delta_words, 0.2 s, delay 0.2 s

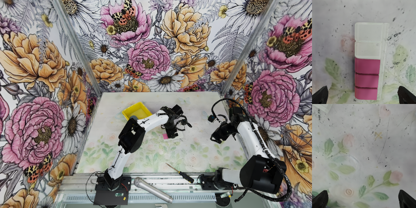R 378 759 385, -21 95 22, 73 1 68, 93. L 106 835 447, 18 98 6, 24 1 -97, 92. Camera 902, 0 77 64, 100 0 0

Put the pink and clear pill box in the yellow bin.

R right 0 tipaway 0 open 1 L right 4 down 11 near 4 tipnear 1 cw 1 open 1
